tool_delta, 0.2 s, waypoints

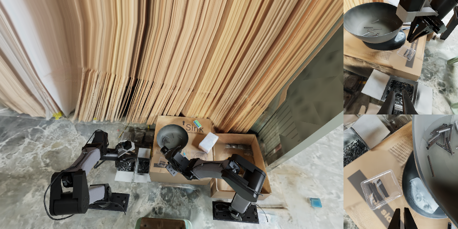R 5 973 366, -36 80 49, 71 -11 70, 7. L -183 900 366, 82 54 16, 23 -6 -97, 12. Camera 1189, 1 82 57, 100 -1 0

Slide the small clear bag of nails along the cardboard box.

R497491513500501499499 L499500500499499499499
